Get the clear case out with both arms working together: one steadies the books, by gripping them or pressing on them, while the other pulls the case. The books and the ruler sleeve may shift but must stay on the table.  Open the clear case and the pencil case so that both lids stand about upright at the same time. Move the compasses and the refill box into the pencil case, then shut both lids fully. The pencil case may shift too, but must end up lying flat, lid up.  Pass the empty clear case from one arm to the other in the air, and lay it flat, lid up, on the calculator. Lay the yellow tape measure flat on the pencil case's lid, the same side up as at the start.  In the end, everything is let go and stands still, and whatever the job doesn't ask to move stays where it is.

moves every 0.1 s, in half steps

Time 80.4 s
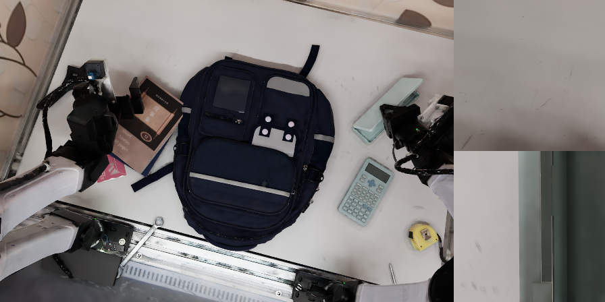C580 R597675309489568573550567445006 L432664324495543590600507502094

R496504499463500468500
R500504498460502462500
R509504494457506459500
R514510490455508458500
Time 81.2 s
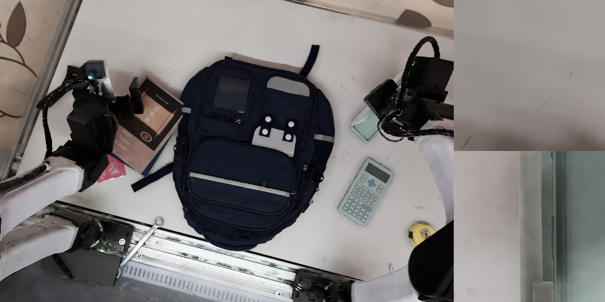C580 R592674313515589542569522430006 L432664324495543590600507502094

R522508480464508463500
R525508475475508475500
R526506473486510485500
R524502482493510487500
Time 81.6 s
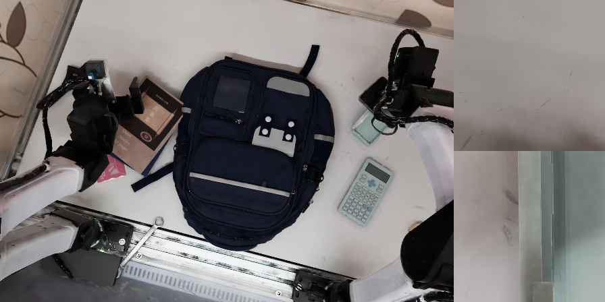C580 R592675312524592532570507429006 L432664324495543590600507502094

R522500488496508491500
R518500491498508492500
R515500494499506494500
R510500498499506496500
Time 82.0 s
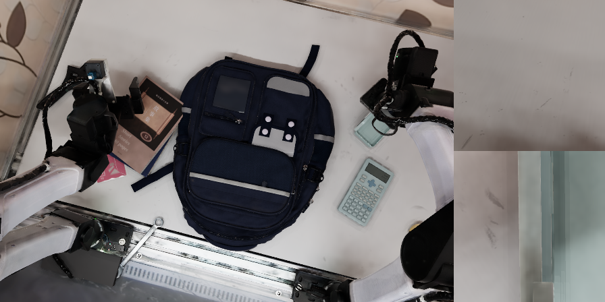C580 R594675311527591530569503428006 L432664324495543590600507502094

R506500499
hold
hold
hold
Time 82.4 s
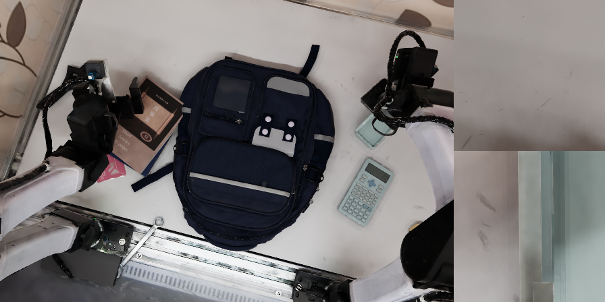C580 R595675310529591529568502427006 L432664324495543590600507502094

hold
hold
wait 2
R500498502500498500540 L500500500500500500474
R500500500500500500540 L500500500500500500474
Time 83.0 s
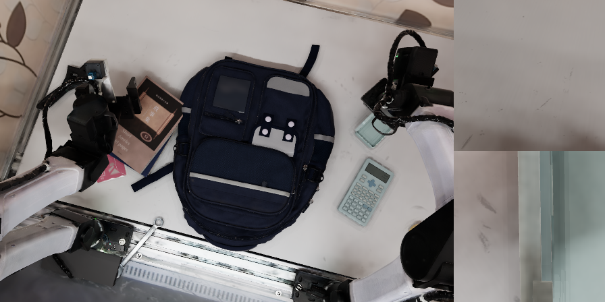C580 R595675311529591530568503426034 L432664324495543590600507502076

R495480495500500500537 L500500500500500500485
R490460486498500500514
R470440480500494500508
R451424477504488499500
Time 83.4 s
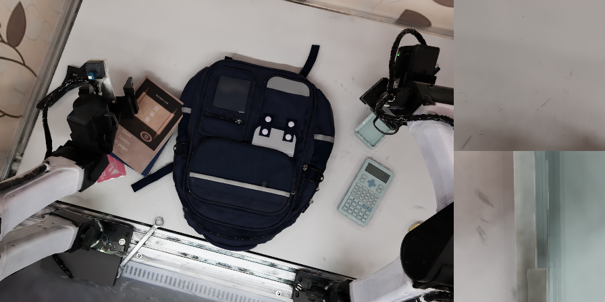C580 R594672310528592528568501427059 L432664324495543590600507502069

R434410475505484497500
R420420474507478496500 L499498496497494495500
R412446470505476497500 L496498493493488489500
R411468464503474495500 L493496489490484484500
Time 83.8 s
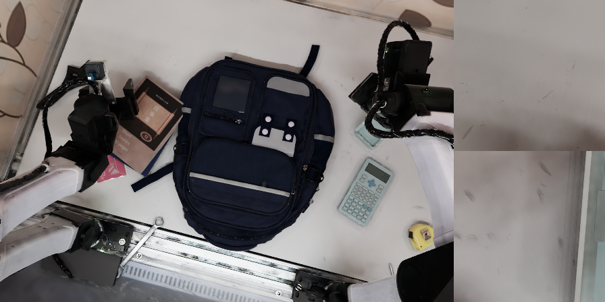C580 R581661309526590536576504435059 L432665322494546589600504505069

R434484467499480496500 L494488493493484487500
R436480473501478496500 L495484495494482485500
R434474475505476495500 L494486493492480483500
R421470470505472495500 L491488490489478482500
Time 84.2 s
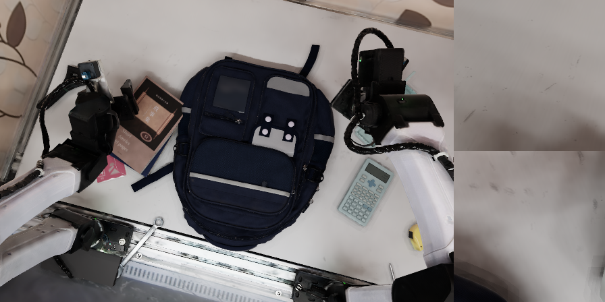C580 R570660306523590538582503443059 L431664321491550586599497512069

R432472475507476494500 L492488492490480486500
R433470479507476496500 L492490492490480486500
R435474477507476494500 L491494488488478484500
R422472476507472494500 L490492486487478482500
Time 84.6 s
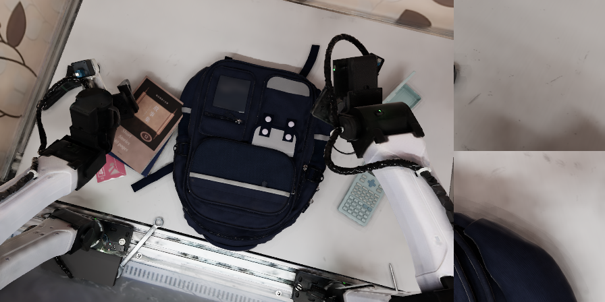C580 R558656303519589542589503454059 L431664320488556582597490521069

R435476479507476496500 L491488490490480486500
R437474478507476496500 L491488488490480486500
R437474476507476496500 L490490486488478484500
R424472475509474494500 L490490484487478482500
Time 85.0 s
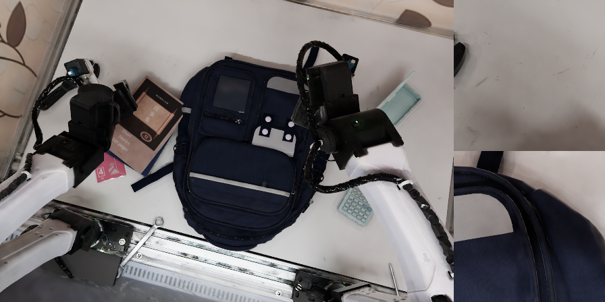C580 R546654302514587547594503465059 L430663318486561578594484530069

R435476477507476496500 L491488488490480486500
R437474478507476496500 L490490486490480486500
R438472480507476496500 L490492484488480486500
R425468479509474496500 L490488484488478484500
